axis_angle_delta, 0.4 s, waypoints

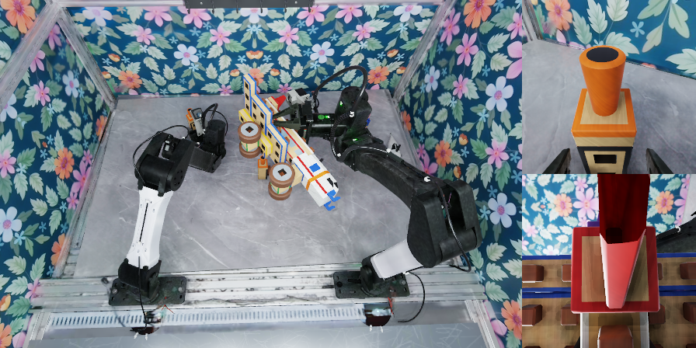R 308 -34 343, 3 100 0, -2 0 -100, 32. L 561 219 41, 84 48 -26, 50 -87 -2, 54. Camera -148 10 877, 51 -2 -86, -3 -100 1

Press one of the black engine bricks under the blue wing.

right rotation: -0.06 0.96 0.26 0.1; gripper: 0.0
left position: 0.9 0.8 -0.6; rotation: -0.74 -0.21 -0.64 0.1; gripper: 5.3
